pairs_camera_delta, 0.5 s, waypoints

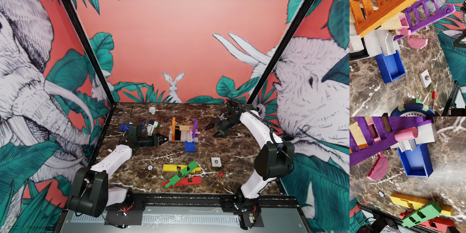R 209 89 822, -60 47 65, 74 63 23, 66. L -58 130 811, 84 1 55, 53 -22 -81, 39. Camera 874, 1 -64 -77

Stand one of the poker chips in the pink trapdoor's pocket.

R: position x=-16 y=-7 z=-23 rotation rx=+19.6 ry=-17.3 rz=-13.7 grip=+1 | L: position x=+24 y=-50 z=-26 rotation rx=+13.4 ry=+19.5 rz=-12.3 grip=-13
